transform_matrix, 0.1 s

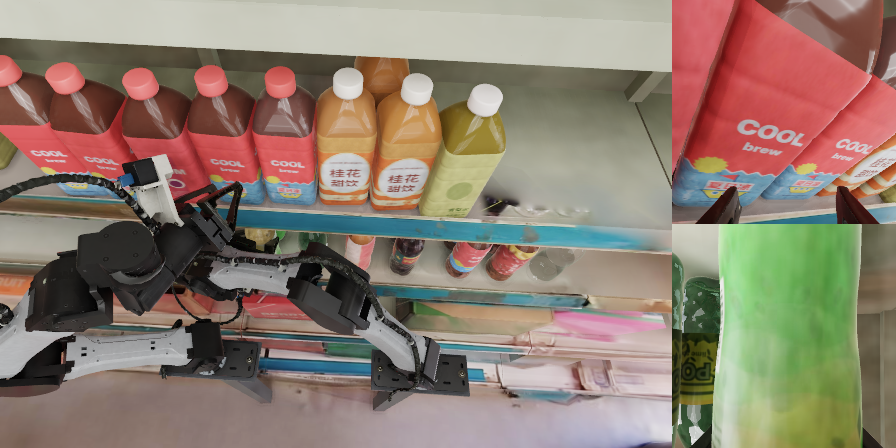R 251 138 443, 84 -26 -48, 28 96 -3, 63. L 166 136 756, 92 -37 -13, -25 -81 53, 55. Camera -146 -45 1236, 49 2 -87, 6 -100 1
right matrix: -0.464 0.281 0.840 0.251 0.109 0.959 -0.261 0.138 -0.879 -0.029 -0.476 0.443; gripper: 0.063
left matrix: 0.305 -0.246 0.920 0.166 0.457 -0.810 -0.368 0.136 0.836 0.533 -0.134 0.756; gripper: 0.055

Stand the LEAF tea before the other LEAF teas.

right matrix: -0.481 0.283 0.830 0.250 0.109 0.958 -0.264 0.137 -0.870 -0.036 -0.492 0.440; gripper: 0.022
left matrix: 0.307 -0.251 0.918 0.165 0.456 -0.807 -0.374 0.135 0.835 0.534 -0.133 0.756; gripper: 0.056
